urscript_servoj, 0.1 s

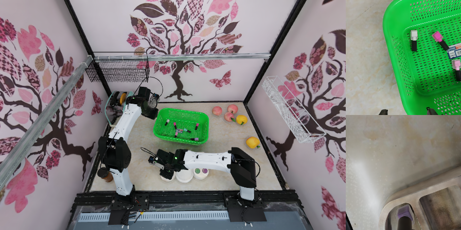R joints 72 112 83 -41 -1 2, 138 118 76, 11 32 -94, 94 -34 -1, 14. L joints -13 107 105 -60 7 14, 440 187 216, 44 -22 -87, -45 -89 0, 35. Camera -132 65 887, 64 0 -76, -1 -100 -1
servoj([1.2507, 1.9461, 1.4458, -0.7240, -0.0088, 0.0348]) # right
rq_move(218) # right
servoj([-0.2196, 1.8736, 1.8351, -1.0459, 0.1255, 0.2400]) # left
rq_move(160) # left

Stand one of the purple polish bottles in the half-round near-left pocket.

servoj([1.2503, 1.9402, 1.4472, -0.7207, -0.0095, 0.0378]) # right
rq_move(255) # right
rq_move(159) # left
